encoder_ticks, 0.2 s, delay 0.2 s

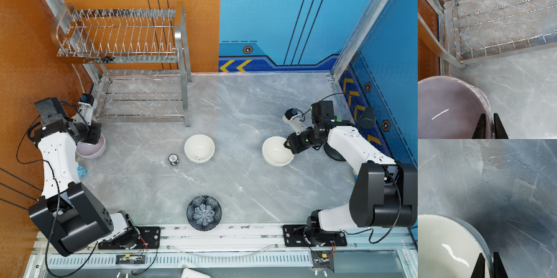R joints -2 83 51 -38 -21 -25, 308 -254 79, 33 33 -88, 47 -87 -15, 9. L joints 29 76 62 -41 19 36, 326 425 176, 64 -2 -77, -18 -98 -13, 8. Camera -134 35 862, 51 0 -86, -1 -100 -1
2030,2992,2632,1611,1813,1768,9,2380,2911,2756,1578,2262,2456,8

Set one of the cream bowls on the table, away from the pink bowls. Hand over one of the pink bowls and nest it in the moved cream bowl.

2026,2983,2634,1617,1792,1765,0,2380,2910,2757,1580,2261,2456,0
